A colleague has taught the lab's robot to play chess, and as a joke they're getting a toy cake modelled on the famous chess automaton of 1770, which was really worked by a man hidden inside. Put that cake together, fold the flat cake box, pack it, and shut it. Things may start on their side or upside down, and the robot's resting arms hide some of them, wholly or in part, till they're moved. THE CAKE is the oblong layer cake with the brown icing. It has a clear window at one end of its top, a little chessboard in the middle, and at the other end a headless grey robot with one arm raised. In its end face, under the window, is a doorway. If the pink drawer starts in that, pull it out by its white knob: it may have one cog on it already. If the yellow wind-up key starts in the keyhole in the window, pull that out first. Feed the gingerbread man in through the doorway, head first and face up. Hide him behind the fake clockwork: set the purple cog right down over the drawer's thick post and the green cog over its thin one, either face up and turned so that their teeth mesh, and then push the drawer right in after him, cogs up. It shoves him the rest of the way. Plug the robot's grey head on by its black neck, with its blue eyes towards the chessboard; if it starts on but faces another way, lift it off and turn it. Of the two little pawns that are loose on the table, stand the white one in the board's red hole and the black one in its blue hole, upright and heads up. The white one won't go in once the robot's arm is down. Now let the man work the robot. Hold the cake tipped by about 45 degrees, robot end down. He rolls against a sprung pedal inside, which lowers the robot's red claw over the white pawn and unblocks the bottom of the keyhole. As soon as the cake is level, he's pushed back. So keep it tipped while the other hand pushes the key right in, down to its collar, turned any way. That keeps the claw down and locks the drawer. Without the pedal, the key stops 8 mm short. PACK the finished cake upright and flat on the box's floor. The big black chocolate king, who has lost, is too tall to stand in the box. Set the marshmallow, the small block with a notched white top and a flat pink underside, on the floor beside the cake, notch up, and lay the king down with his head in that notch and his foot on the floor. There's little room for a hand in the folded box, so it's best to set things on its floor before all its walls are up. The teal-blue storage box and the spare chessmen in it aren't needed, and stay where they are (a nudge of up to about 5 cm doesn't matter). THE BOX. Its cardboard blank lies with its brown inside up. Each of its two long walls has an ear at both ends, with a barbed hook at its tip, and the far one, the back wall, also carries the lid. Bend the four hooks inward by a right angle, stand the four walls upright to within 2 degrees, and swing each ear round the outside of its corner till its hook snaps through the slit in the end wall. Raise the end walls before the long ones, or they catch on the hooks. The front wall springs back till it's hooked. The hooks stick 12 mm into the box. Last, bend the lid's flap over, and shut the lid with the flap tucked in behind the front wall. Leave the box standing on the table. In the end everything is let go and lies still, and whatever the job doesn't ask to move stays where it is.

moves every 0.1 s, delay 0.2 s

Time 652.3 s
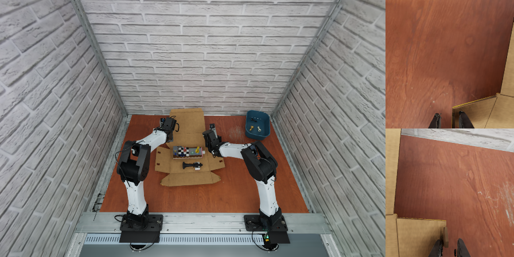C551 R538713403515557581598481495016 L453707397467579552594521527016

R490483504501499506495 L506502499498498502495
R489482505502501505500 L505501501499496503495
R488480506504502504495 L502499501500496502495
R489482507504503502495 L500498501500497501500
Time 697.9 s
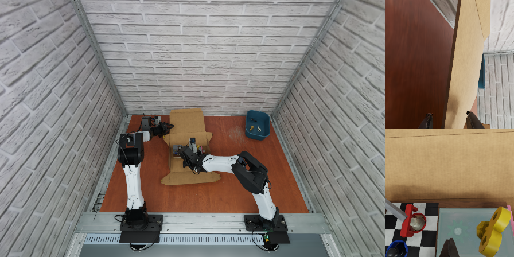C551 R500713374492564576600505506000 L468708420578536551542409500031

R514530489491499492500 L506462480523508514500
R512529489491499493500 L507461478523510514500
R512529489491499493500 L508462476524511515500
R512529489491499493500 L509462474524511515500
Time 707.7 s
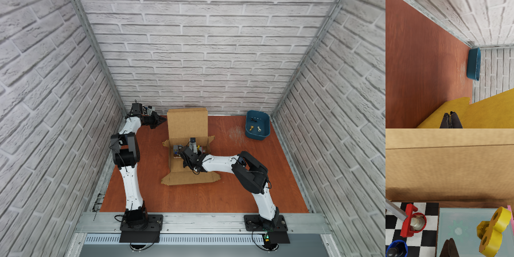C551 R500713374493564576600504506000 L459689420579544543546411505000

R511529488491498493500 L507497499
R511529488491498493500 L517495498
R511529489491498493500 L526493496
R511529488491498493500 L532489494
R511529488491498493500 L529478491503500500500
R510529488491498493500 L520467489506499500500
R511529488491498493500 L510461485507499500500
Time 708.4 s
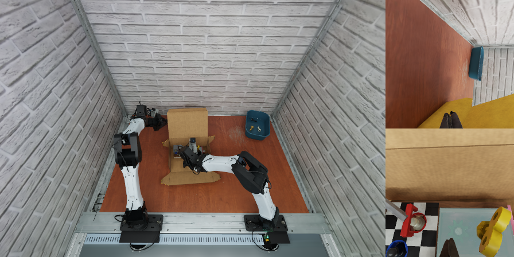C551 R500713374493564576600504506000 L466693419579546540546412509000

R511529488491498493500 L504462482506498500500
R511529488491498493500 L502464480505499500500
R511529488491498493500 L502468478504499500500
R511529488491498493500 L504467475503500499500
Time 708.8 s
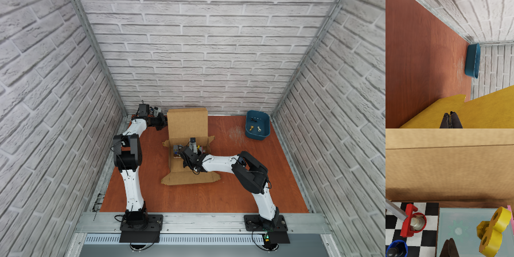C551 R500713374493564576600504506000 L469687414579545542547412507000

R511529488491498493500 L506466472503501498500
R511529489491498493500 L509465470503502498500
R511529489491498493500 L511465469503503497500
R511529488491498493500 L513468468503503497500
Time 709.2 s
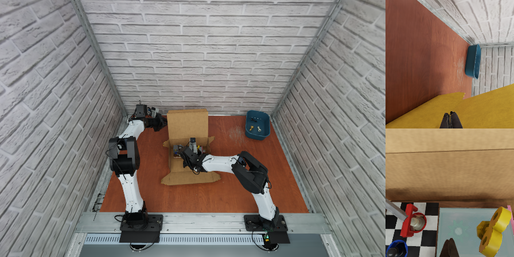C551 R500713374493564576600504506000 L467683410576547545549413508000

R510529488491498493500 L514470468503504496500
R510529488491498493500 L516472468503505496500
R511529488491498493500 L516474471503505495500
R511529488491498493500 L517475473503506495500
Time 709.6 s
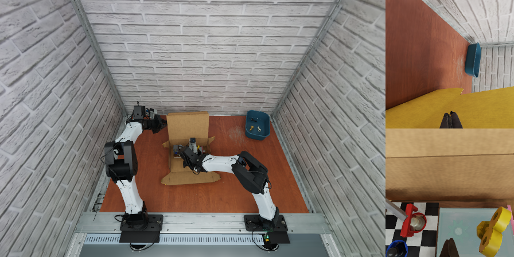C551 R501713374493564576600504506000 L467679404574548546550414509000

R511529488491498493500 L517477477503506495500
R511529488491498493500 L517477478503506495500
R511529488491498493500 L518478477503506494500
R511529489491498493500 L518477475503506494500
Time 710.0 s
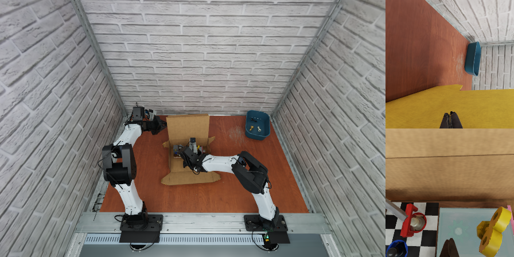C551 R501713374493564576600504506000 L467678400574549547551414510000

R511529489491498493500 L518477475503506494500
R511529488491498493500 L518477477503507494500
R510529488491498493500 L519478479503507494500
R510529488491498493500 L519479481503507494500
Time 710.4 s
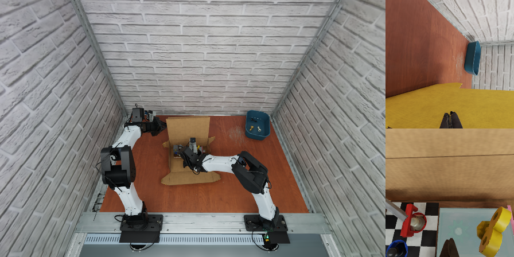C551 R501713374493564576600504506000 L467677398573549547550414510000

R511529488491498493500 L519479482503507494500
R511529488491498493500 L518479483503507494500
R511529489491498493500 L518479483503507494500
R511529488491498493500 L519479483503507494500
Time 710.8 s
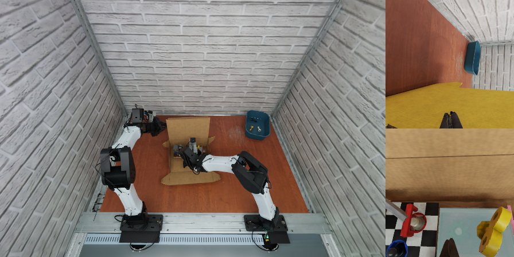C551 R501713374493564576600504506000 L467677397573549548550414510000

R510529488491498493500 L519479483503507494500
R510529488491498493500 L519479483503507494500
R507520491491498493500 L516481486503507495500
R504511493491498493500 L513484489502506496500
R502499495491498493500 L511486493502505496500
R500489497493499494500 L509488496502504497500
R500475499495500496500 L506490499502503498500
R499461502 L504492502501502498500
R499463503 L504495502
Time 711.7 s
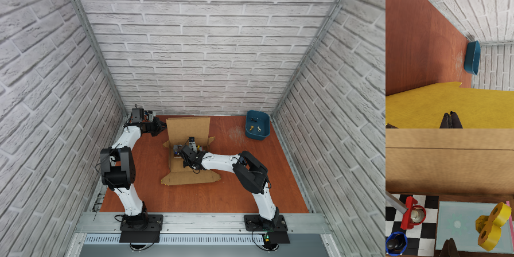C551 R501713372495571570600499508000 L467677397573549547550414510000

R500455503 L501500503500501499500
R500446503503501503500 L498503504499500500500
R498447504504501505500 L498501503
R494449499506496503514 L493499502
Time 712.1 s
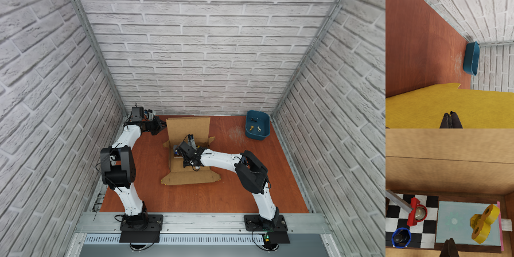C551 R501708372499574567599494509000 L467676398574548547550414510000

R492458491506492500507 L488499500
R488470482506485494508 L482499499
R486478475507480491500 L479500498
R487485472508477489511 L481499496
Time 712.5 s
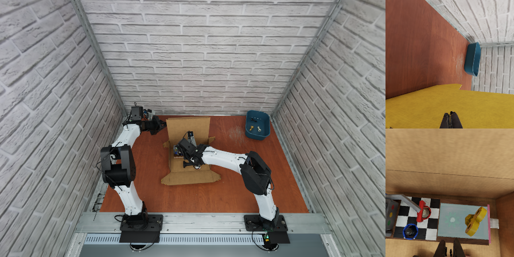C551 R500700369496574568599492514008 L463677399572550548551415511000

R488486474509477489508 L484498494501503498500
R486483478511477490511 L488499491501504499500
R485480479512477491508 L490499489501504499500
R486479479512477492508 L494501484500505499500
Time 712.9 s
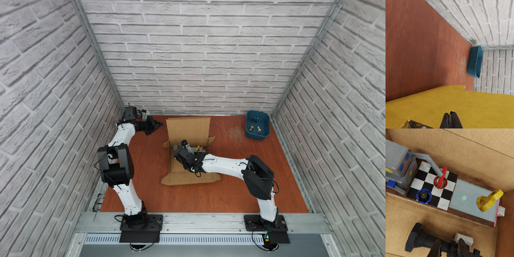C551 R499704359493575566591477535020 L457677399572550549551415512000

R487480479513477492500 L498502481499505499500
R489480480513477492500 L501504475499506500500
R489481479513477492500 L503505470499507500500
R490481479514477492500 L504506462498507501500
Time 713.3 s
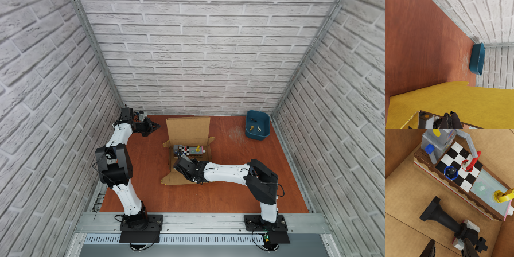C551 R497707349487574566575463555029 L453679396572551547553416512000

R490481479514477492500 L503502458499508501500
R492482479514477493500 L503498456500508501500
R492482480514477493500 L503498457500508502500
R493482480514478493500 L504501456499508501500
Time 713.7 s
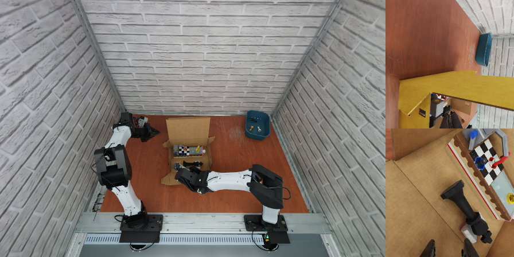C551 R498710339481572567553450569029 L453683388573555540555418512000

R493482480514478494500 L504503455499508501500
R494483479514478494500 L504505455499508502500
R496484479514478494500 L503504455499508502500
R496485479515478494500 L503504456499508502500
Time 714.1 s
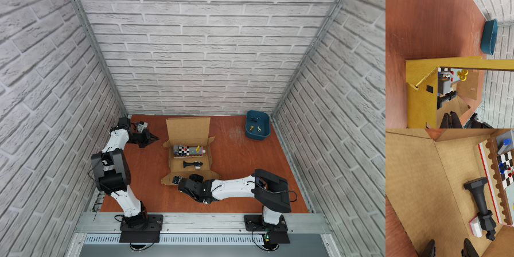C551 R499713330475571566527439575029 L453685377574558534558419510000

R497486480515478494500 L502505456498508503500
R495490486513483497500 L502507456497507503500
R492494493511488500500 L503507456497507503500
R488496503508493504500 L503507458497506503500
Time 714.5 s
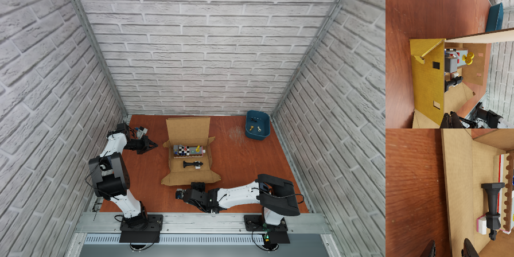C551 R503716321469569566500431572029 L452688367575560529561421507000

R487499509506497506500 L503506462498506503500
R487498509505499506500 L502503471498505502500
R489498513504499505500 L502502474498504501500
R490495516503500505500 L503502476498503501500
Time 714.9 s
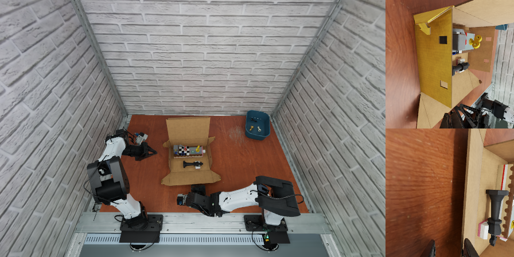C551 R502719320465567566492428569029 L452690357574563523564423505000

R491494518503500506500 L503502476498503501500
R491493514503501505500 L504500480
R492494515503501505500 L503500482
R493494516503502505500 L503500482
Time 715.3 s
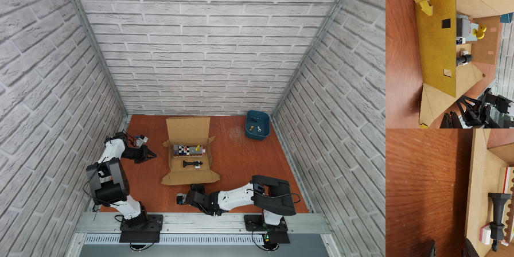C551 R501720322464566566491427568029 L452691353574565521565424503000

R493494518503502505500 L503501481497501499500
R494494519503502505500 L503500481497501500500
R493494517503502505500 L504500482497502500500
R491492510502500505500 L504499483
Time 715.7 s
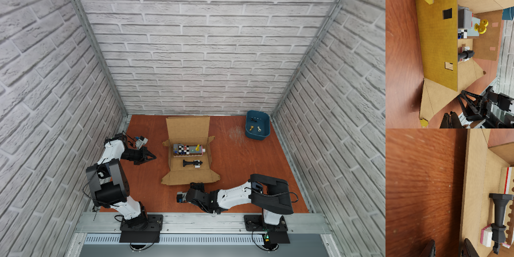C551 R501721325464566566491427568029 L451692351573565520566425503000

R490492506502500505500 L504499485
R490491505502500505500 L504498487
R491491505502500505500 L504498488
R491491505502500505500 L504498488
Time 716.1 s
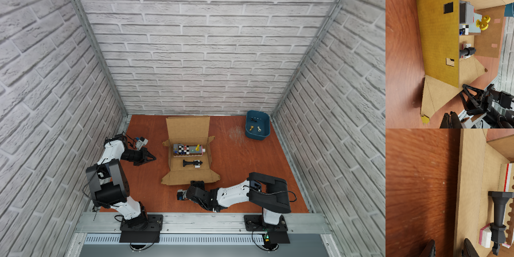C551 R502722327465566567492427568029 L451692350573566518567425502000

R491491505502500505500 L504498488
R491491505502500505500 L504498488
R491491505502500505500 L504498488
R492491505502500505500 L504498488
R492491505502500505500 L503498490
R492491505502500504500 L502498494
R492492505502501504500 L501500497
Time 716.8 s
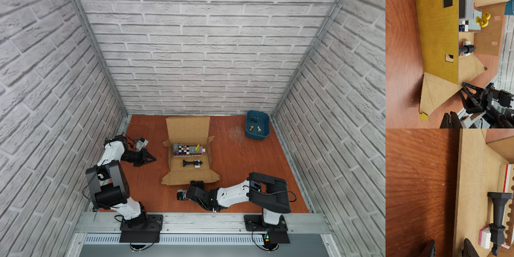C551 R501722327464565567492427567029 L452692348573566517566425503000

R492491505502501504500
R492492505502501504500
R492491505502501505500
R492491505502501505500
R492491505502501505500
R492491505502501505500
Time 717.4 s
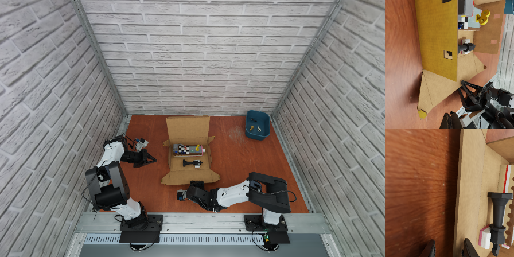C551 R501722327464565567491427567029 L452692347573566517566425504000

R492491505502501505500
R493492505502501504500
R494493504501501503500
R496494504
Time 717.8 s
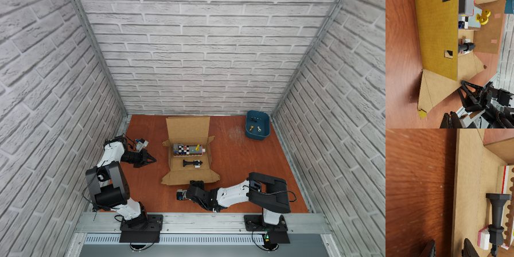C551 R501721327463564567493426567029 L452692347573566517566425504000

R496495503
R496495503
R496495503
R496495503
R495489506501500502492
R494483509501500502492
R494477512501500502484
R494473512501500501486
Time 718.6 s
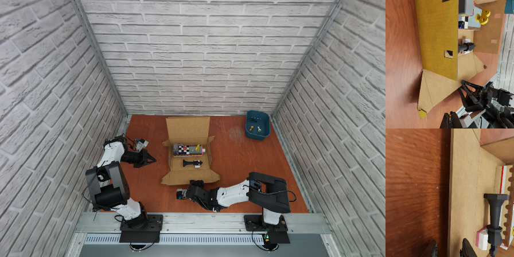C551 R500721328463564568494426567024 L452692347573566517566425504000

R496471513495499501489
R496469515491500501495
R496473516484499501493
R500483512478499499500
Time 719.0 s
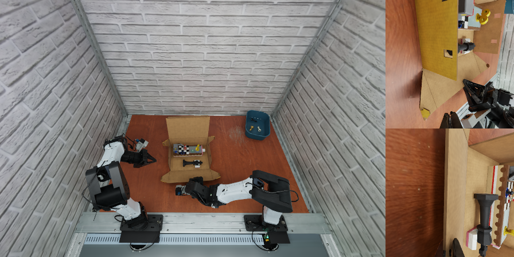C551 R499715332464564567495426567006 L452692347573566517566425504000

R501490506474497498500
R502490505473498498500
R502491506472498498500
R501493506472498498498
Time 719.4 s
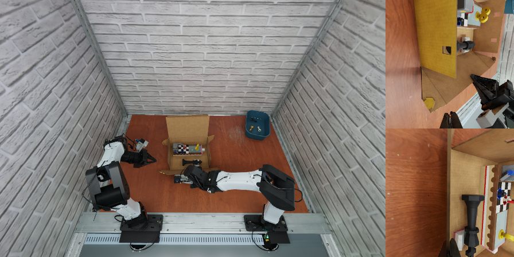C551 R498709338464576555496440580002 L452692347573566517566425504000

R501494507472498498498
R501495507473498498498
R501497502480498499498
R501498501482498499498
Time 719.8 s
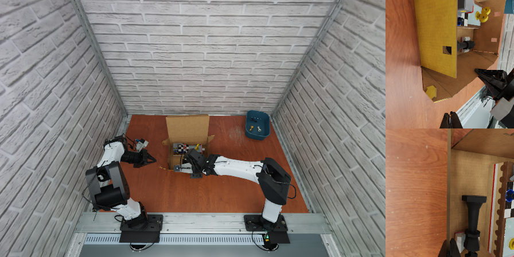C551 R498707343465588532495464593002 L452692347573566517566425504000

R501499501483498499498
R502499502482499498498
R502499499486499499498
R502500499487499499498
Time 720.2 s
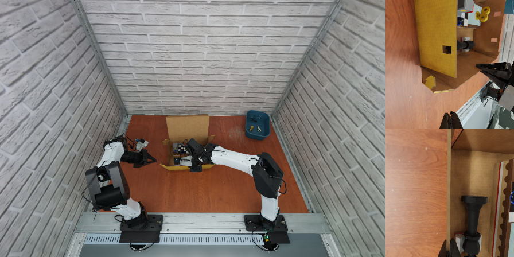C551 R498706347466593515495482598002 L452692347573566517566425504000

R502500499487499499498
R502500501485499499498
R502501501484499499498
R502501499488499499498
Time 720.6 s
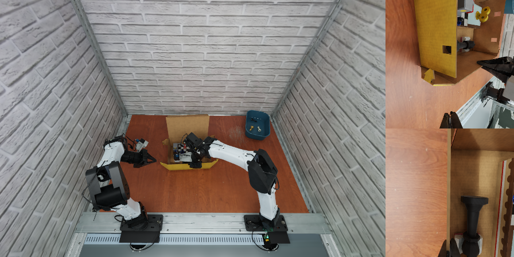C551 R498705349466594507495490599002 L452692347573566517566425504000

R502501496492499499498
R502501494495499499498
R502501494495499499498
R502501494495499499498
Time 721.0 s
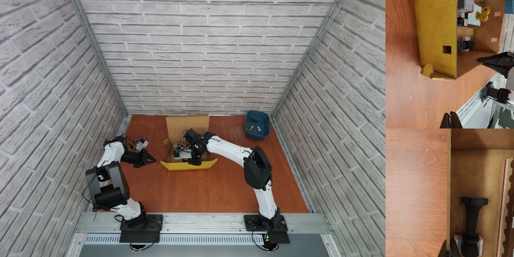C551 R498705350466594500495498600002 L452692347573566517566425504000

R502501494496499499498
R502501494496499499498
R502501494496499499498
R502501494496499499498
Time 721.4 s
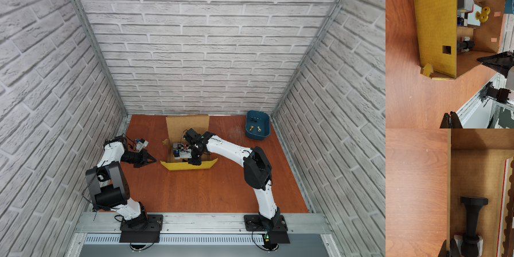C551 R498705350466594499495499600002 L452692347574566517566425504000

R502501494496499499498
R502501494496499499498
R502501493496499499498
R502501493497499499498
R501501494497499500498
R501501495
R501501495
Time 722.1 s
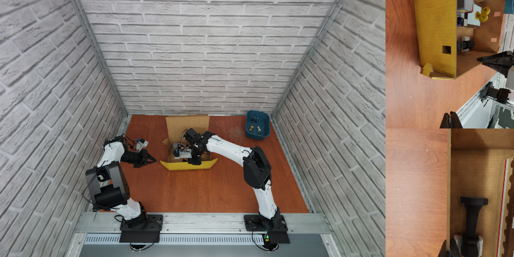C551 R498705351466594498494500600002 L452692347574566517566425504000

R501501494497499500498
R501501494
R501501494
R501501494
R501501494
R501501494
R501501494
R501501494
R501501495
R501505494
R502510493
R502515492
R502520492
R503524491 L510506496497503499500
R503529491497500498498 L521511492495507499500
R504529492497500497499 L526518490493509499500
R504528492496500497499 L526522491493509499500
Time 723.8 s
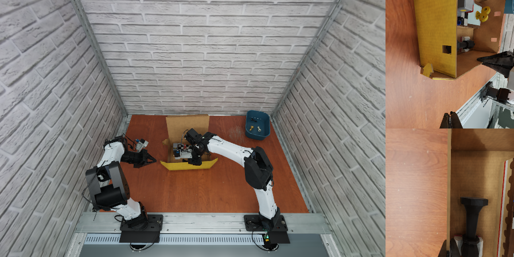C551 R497705350464593499494499600002 L453693346574565516566425504000

R505529492496500496498 L514528497494505500500
R505529492496500496498 L506533501496501500500
R505529492495500495498 L500533506
R505529492495500495498 L498531509
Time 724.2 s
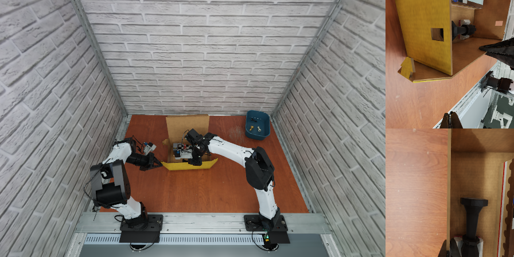C551 R497705350463593500494498600002 L460698342576565505565424502000

R505529492495500495498 L495521518
R505529492495500495498 L492514523
R505529492495500495498 L495508528
R505528492495500495498 L498504533
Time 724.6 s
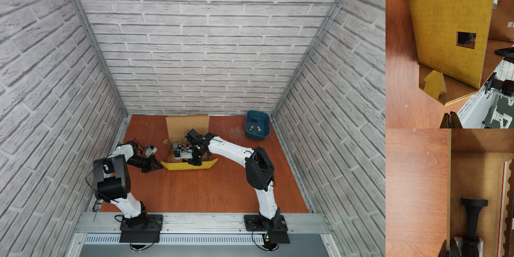C551 R497705350463593500494498600002 L460705343576565504564424504000

R505529492495500495498 L505503531
R505529492495500495498 L511504528
R505529492495500495498 L514504523
R505529492495500495498 L514504520
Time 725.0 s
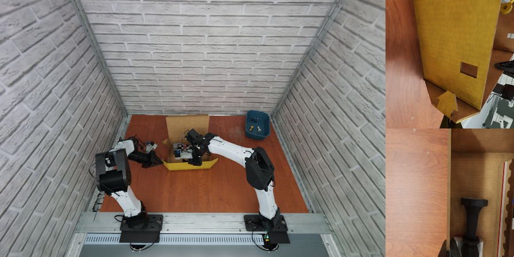C551 R497705350463593500494498600002 L460706351576565504565424503000

R505529492495500495498 L514502516
R505528492495500495498 L515500513
R505529492495500495498 L515499512
R505529492495500495498 L515497510
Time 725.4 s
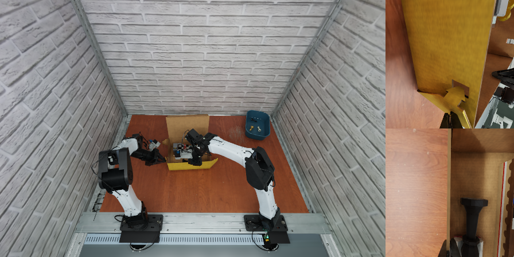C551 R497705350463593500494498600002 L463706354575566504566425504000

R505529492495500495498 L515496509
R505528492495500495498 L517495508503501499500
R505528492496500495498 L516494508504501499500
R505529492496500495498 L519493507503502498500
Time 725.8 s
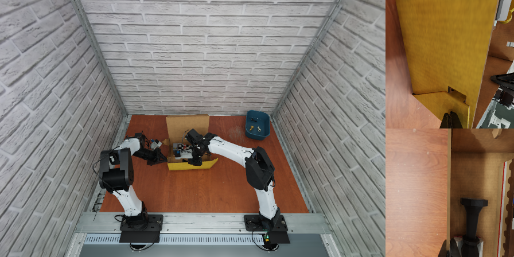C551 R497705350463593500494498600002 L465706354574567503566426507000

R505529492495500495498 L519492507504502497500
R505529492495500495498 L519493507504502496500
R505529492496500495498 L519493507504502495500
R505529492496500495498 L519493506504503494500
